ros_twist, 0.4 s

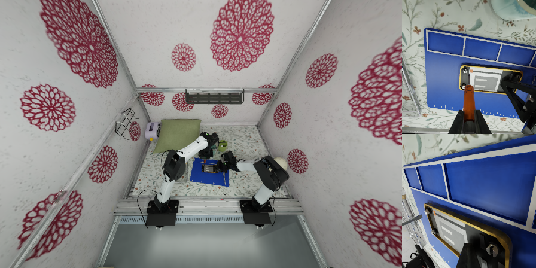R 262 -57 17, 15 67 -73, -19 -71 -68, 0. L 292 25 123, -1 2 -100, 0 -100 -2, 14. Camera -127 64 887, 66 -1 -75, -1 -100 1

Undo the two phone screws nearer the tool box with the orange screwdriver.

right_twist: {linear: {x: 0.000, y: 0.000, z: 0.000}, angular: {x: 0.00, y: 0.00, z: 0.00}}
right_gripper: {position: 0.000}
left_twist: {linear: {x: -0.001, y: 0.002, z: 0.000}, angular: {x: 0.01, y: 0.01, z: 0.01}}
left_gripper: {position: 0.000}
